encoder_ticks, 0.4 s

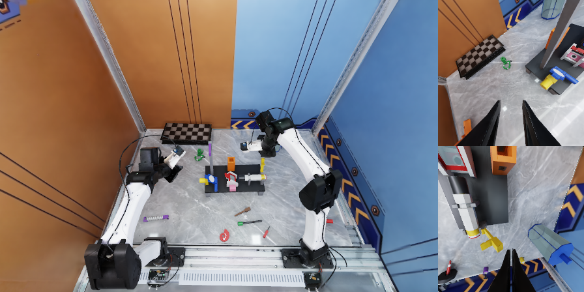R joints 23 115 120 -79 4 -70, 406 -145 207, 28 3 -96, 96 3 28, 2. L joints 0 67 55 -34 22 37, 328 249 206, 66 -36 -66, -62 -76 -21, 35. Camera -131 52 897, 64 1 -77, 1 -100 -1
2309,3361,3416,1144,2090,1256,2,2053,2806,2671,1661,2299,2470,35

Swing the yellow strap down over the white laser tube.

2303,3400,3475,1093,2091,1249,3,2053,2806,2671,1661,2299,2470,34
